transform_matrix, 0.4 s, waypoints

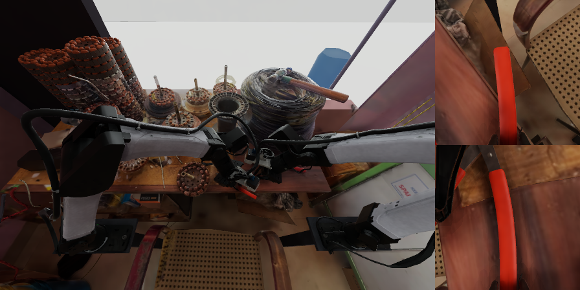R 199 -130 21, 2 53 -85, 97 -22 -12, 13. L 157 -53 23, -31 -45 -84, -79 61 -4, 13. Camera -39 27 554, 59 -1 -81, -1 -100 0
right matrix: 0.251 0.968 0.015 0.199 0.817 -0.221 0.532 -0.130 0.519 -0.121 -0.846 0.021; gripper: 0.013
left matrix: -0.526 -0.792 -0.311 0.157 -0.650 0.610 -0.454 -0.053 0.549 -0.037 -0.835 0.023; gripper: 0.013

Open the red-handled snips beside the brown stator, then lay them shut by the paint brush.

right matrix: 0.461 0.868 0.185 0.195 0.686 -0.481 0.546 -0.124 0.563 -0.125 -0.817 0.035; gripper: 0.000
left matrix: -0.460 -0.834 -0.304 0.190 -0.704 0.552 -0.448 -0.060 0.541 0.008 -0.841 0.036; gripper: 0.000
